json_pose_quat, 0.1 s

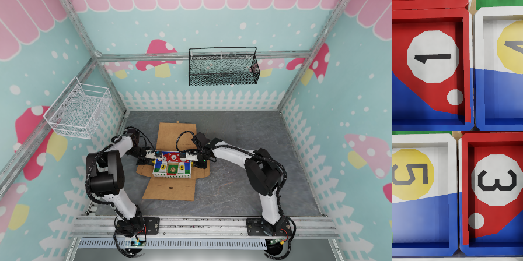R 298 43 36, 1 42 -91, 100 -4 -1, 12. L 315 280 34, 2 -41 -91, -100 7 -6, 30. Camera -89 23 881, 59 1 -80, 1 -100 -1
{"right": {"position": [0.298, 0.043, 0.036], "rotation": [0.153, -0.704, -0.677, -0.154], "gripper": 0.012}, "left": {"position": [0.315, 0.280, 0.034], "rotation": [0.135, 0.661, -0.719, 0.165], "gripper": 0.030}}

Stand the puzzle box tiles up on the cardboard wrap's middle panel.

{"right": {"position": [0.293, 0.036, 0.029], "rotation": [0.136, -0.711, -0.677, -0.133], "gripper": 0.000}, "left": {"position": [0.301, 0.283, 0.045], "rotation": [0.161, 0.677, -0.705, 0.141]}}
